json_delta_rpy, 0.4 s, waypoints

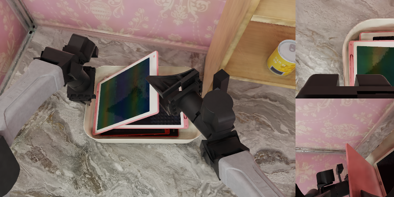R 458 38 217, 69 70 -16, -2 -20 -98, 58. L 438 238 65, 23 2 -97, 15 -99 2, 3. Camera 165 -6 775, 42 8 -91, 19 -98 1

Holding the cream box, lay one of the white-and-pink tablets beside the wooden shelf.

{"right": {"position": {"x": 0.5, "y": -3.0, "z": 12.0}, "rotation": {"roll": 0.3, "pitch": -1.7, "yaw": -1.2}}, "left": {"position": {"x": 0.2, "y": 4.0, "z": -0.1}, "rotation": {"roll": 1.5, "pitch": 0.4, "yaw": 1.0}, "grip": 0.00}}
